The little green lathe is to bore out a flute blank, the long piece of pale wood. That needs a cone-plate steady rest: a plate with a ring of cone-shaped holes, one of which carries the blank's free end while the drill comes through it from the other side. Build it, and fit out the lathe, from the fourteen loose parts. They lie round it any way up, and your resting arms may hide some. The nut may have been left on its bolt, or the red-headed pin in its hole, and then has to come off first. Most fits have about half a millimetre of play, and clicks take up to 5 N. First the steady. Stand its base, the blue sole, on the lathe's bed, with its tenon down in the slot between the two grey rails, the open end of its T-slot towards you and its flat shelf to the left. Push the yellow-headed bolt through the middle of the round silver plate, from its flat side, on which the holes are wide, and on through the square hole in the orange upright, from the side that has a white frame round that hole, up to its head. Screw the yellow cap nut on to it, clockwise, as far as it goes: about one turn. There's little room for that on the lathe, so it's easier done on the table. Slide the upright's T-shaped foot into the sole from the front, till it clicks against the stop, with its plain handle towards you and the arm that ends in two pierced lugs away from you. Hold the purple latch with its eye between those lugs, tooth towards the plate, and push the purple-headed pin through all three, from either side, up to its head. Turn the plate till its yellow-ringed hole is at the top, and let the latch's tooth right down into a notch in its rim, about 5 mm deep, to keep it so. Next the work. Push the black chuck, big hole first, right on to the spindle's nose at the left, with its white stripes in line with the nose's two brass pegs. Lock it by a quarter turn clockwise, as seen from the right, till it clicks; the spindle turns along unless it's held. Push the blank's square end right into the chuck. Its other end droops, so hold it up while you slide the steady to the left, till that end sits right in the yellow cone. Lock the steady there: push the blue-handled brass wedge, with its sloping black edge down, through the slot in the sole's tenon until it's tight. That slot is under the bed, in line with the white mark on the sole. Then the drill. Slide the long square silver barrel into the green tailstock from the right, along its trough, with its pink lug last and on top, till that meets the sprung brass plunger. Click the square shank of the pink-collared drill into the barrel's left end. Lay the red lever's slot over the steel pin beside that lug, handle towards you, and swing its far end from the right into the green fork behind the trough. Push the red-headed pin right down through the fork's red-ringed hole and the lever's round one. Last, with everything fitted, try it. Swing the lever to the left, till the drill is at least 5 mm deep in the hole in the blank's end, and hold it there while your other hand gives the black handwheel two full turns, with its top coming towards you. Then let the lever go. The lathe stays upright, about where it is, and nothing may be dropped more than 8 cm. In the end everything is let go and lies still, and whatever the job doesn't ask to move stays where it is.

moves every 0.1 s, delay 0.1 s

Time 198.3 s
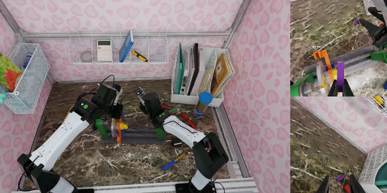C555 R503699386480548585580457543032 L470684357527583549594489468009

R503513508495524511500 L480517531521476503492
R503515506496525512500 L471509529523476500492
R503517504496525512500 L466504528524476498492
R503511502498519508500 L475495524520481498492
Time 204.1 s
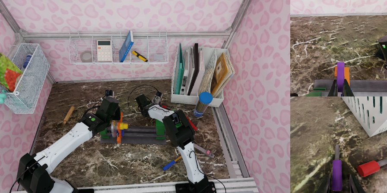C555 R521744399539567563585499448032 L459695367503568574600498497009

R498501501
hold
hold
hold
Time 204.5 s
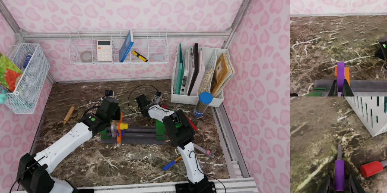C555 R521745400538567563586500449032 L459695367503568574600498497009

R500501500500501500467
R500500500500501500467
R501501499500500500486
R501501498499500500487
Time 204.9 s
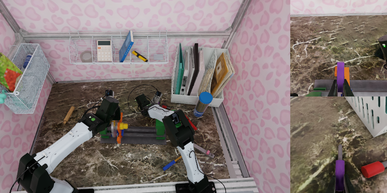C555 R520744400538567564586500449014 L459695367503568574600498497009

R501501498499500500487
R501501498
R501501498
R501501498
R501501498
R501501498
R501501498
R501501498
R501501498
R501501498
R501501498
R501501498
R501501498
R501501498
R501492498
R501483498
R501475499
R500466500
R490458502500494502490
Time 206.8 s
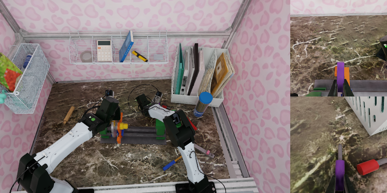C555 R522744398538570561586497449014 L459695367503568574600498497009

R481449505499487504490
R472447507499481506490
R468450507498478506490
R467458505498476506490
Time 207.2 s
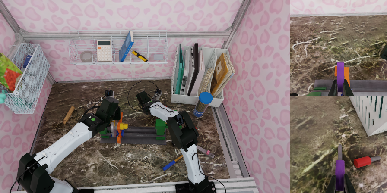C555 R519737396530575559591495459014 L459695367503568574600498497009

R467465504497474506490
R468467502497473506490
R467465502499473506490
R466463502500472507490
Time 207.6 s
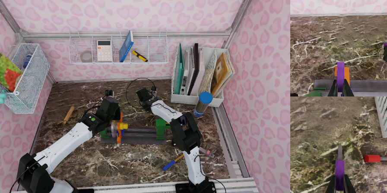C555 R512733393513582555598496482014 L459695367503568574600498497009

R466462503501472507490
R466461503502472507490
R467461503503472507490
R468460501504472508490
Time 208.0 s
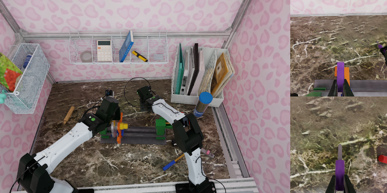C555 R505730390496587549600501507014 L459695367503568574600498497009

R469460500505472508490
R470459500506472508490
R470459500506471508490
R471459499507471509490
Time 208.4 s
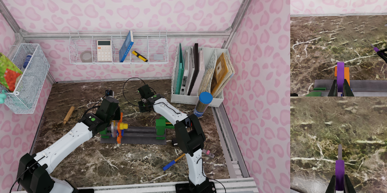C555 R500728386480589541595507532014 L459695367503568574600498497009

R472460498507471509490
R473461496507471509490
R473461496508471510490
R474461495509471510490
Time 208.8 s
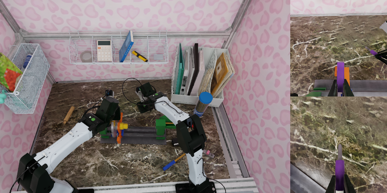C555 R495724383465588532583513554014 L459695367503568574600498497009

R476463493509470511490
R477464492509470511490
R478463492509470512490
R479465492509471513490
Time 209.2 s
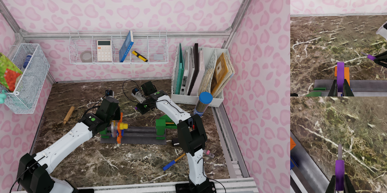C555 R491722379452586520565519573014 L459695367503568574600498497009

R479469491509471513490
R481476489508471513490
R482480488508471513490
R482486488507471514490
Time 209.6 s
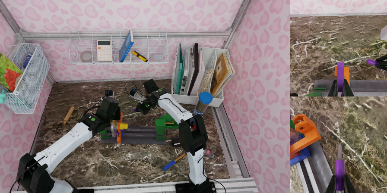C555 R489717375441580508543523587014 L459695367503568574600498497009

R483492488506472514490
R485495492505478511490
R484495494505483510490
R483492497506486509490
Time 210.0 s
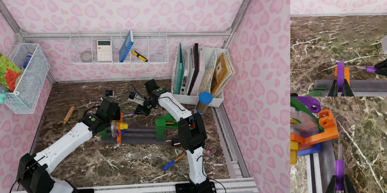C555 R487718370434575494521525594014 L459695367503568574600498497009

R482491499506488509490
R482492500505489508490
R483494500504490508490
R482494499504490508490
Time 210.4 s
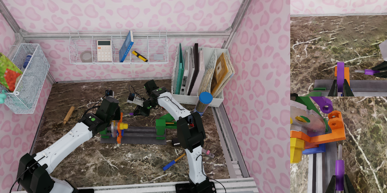C555 R485718369431572490511525596014 L459695367503568574600498497009

R483494499504492507490
R485492501504493506490
R486491501504495505490
R486491502503496505490
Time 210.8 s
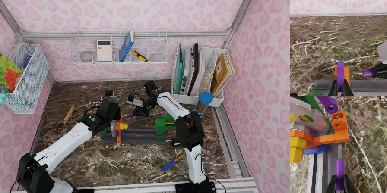C555 R484719369430570487506525597014 L459695367503568574600498497009

R487492501503496504490
R487492502503496504490
R489494501503497504490
R493496500501498503490
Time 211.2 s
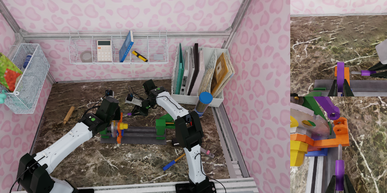C555 R482717369428568486503523597014 L459695367503568574600498497009

R497499501
R499500502
R500500502
R500499502
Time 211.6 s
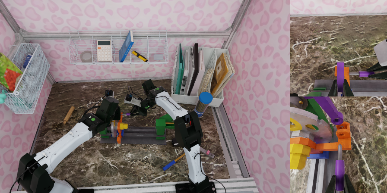C555 R481717368427567485502523597014 L459695367503568574600498497009

R500499502
R500499502
hold
hold
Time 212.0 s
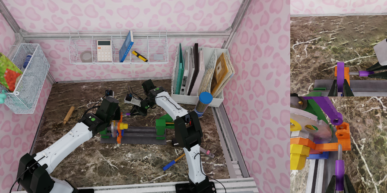C555 R480717369427567485501523597014 L459695367503568574600498497009

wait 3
R499501500 L499501500
R498501501 L499503500
R497501501 L499504500
R496501501500500501490 L499506500
R495501500 L500507501
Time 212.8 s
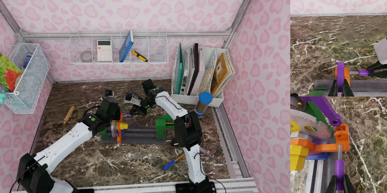C555 R480717369427567486501522597014 L459695367503568574600498498009

R494501499 L500506501
R493501499499500502490 L500506501
R493501498 L500506501
R494500498 L500505501
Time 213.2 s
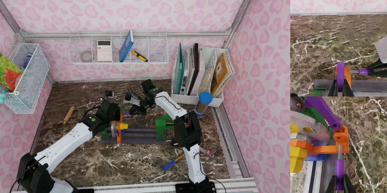C555 R479717370426566486501521598014 L459697367503568573600498498009

R496501498 L501503501
R497501497 L501502501
R498501497 L501502501
R498501497 L501502500
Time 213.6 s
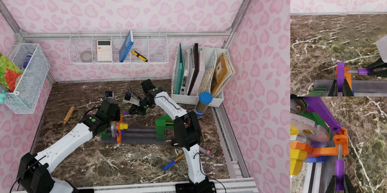C555 R478717370426565487501521598014 L459697367503568574600498498009

R498502497
R499502498
R500502499
R501502499
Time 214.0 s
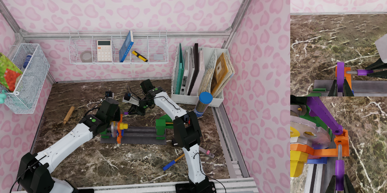C555 R478717370425565486501522598014 L459698367503568574600498498009

R501502499
R501502499
hold
hold
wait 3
